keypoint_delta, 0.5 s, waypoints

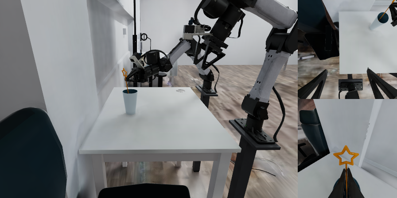R -105 217 860, -77 16 -62, -63 0 78, 3. L 183 98 624, -46 89 2, -1 -2 100, 92. Camera 408, 0 35 94, 100 -1 0

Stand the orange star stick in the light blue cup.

R500500500524500470476500530 L500500500
